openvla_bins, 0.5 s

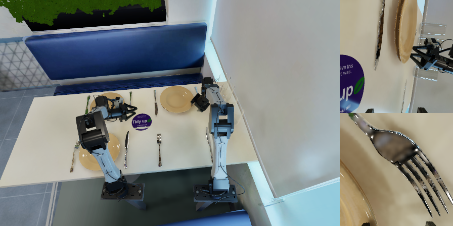R 163 -38 1155, -29 34 89, 74 67 -1, 50. L -209 -13 1062, 84 -14 52, 32 -65 -69, 40. Camera 972, -2 -55 -83

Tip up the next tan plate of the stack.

121 125 130 126 130 126 139 152 91 154 130 143 154 115
